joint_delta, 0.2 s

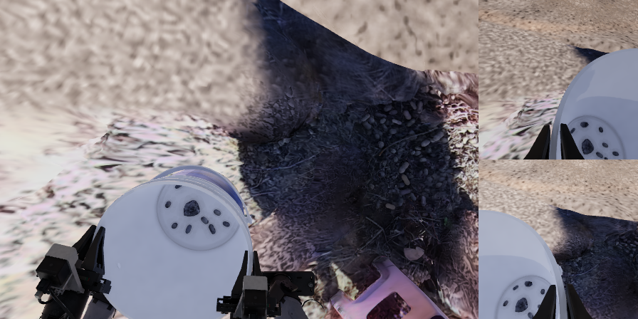R joints 57 63 93 -80 50 43, 216 -128 383, 86 -6 -50, -8 -100 -1, 12. L joints -26 55 84 -58 -9 -8, 258 142 377, 84 -21 -50, -22 -97 4, 12. Camera 428 -104 948, -7 -1 -100, 0 -100 1

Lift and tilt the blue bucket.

R484501512503486467488 L500515524486508512488
